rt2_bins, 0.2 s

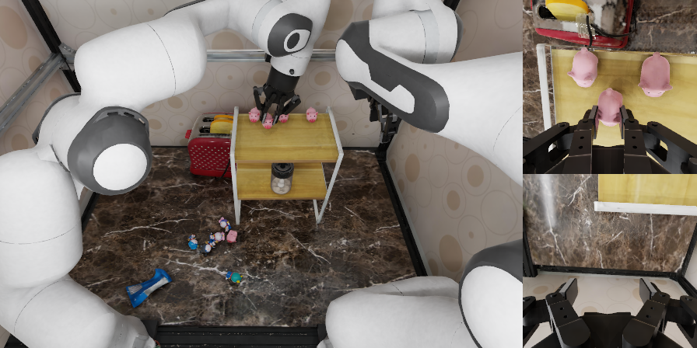R 408 -348 426, 0 -19 -98, 100 7 -1, 71. L 505 -80 374, -5 26 -96, 8 -96 -26, 23. Camera -137 -69 892, 64 1 -77, 2 -100 0

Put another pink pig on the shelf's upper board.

0 128 128 128 128 128 128 41 128 128 123 127 130 127 255
